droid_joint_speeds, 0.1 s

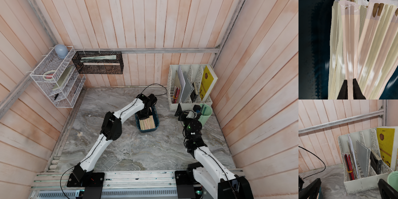R joints 11 52 17 38 16 12, 333 -286 259, 100 -8 4, -7 -97 -21, 91. L joints -42 151 141 -78 -6 -62, 392 -24 33, 10 5 -99, 34 -94 -1, 9. Camera -122 -53 885, 63 -1 -77, -2 -100 0

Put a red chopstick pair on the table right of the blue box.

[0.00, 0.00, 0.00, 0.00, 0.00, 0.00, 0.00, 0.03, 0.02, 0.46, -0.44, 0.00, 0.03, 0.98]
